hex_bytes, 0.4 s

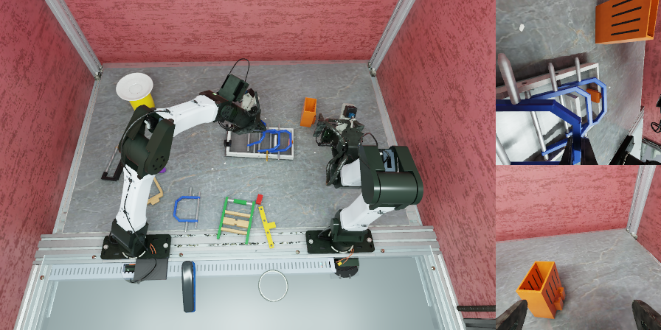R 292 791 581, 5 17 98, 100 7 -6, 99. L 53 831 564, 70 71 6, 71 -69 -15, 6. Camera 917, 0 89 46, 100 0 0

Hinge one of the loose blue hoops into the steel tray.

8008008008008008000137E57F77FD7FB7FB7DDFFF
